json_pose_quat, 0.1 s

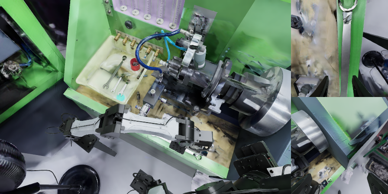R 206 -389 450, 65 -49 -59, -61 -80 0, 95. L 238 -212 56, 8 -7 -99, -99 -10 -7, 41. Camera 45 -152 853, 34 23 -91, 56 -83 0
{"right": {"position": [0.206, -0.389, 0.450], "rotation": [0.145, 0.843, -0.285, 0.432], "gripper": 0.095}, "left": {"position": [0.238, -0.212, 0.056], "rotation": [0.000, -0.738, 0.672, -0.052], "gripper": 0.041}}

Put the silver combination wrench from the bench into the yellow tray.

{"left": {"position": [0.236, -0.214, 0.053], "rotation": [-0.001, -0.739, 0.671, -0.053]}}
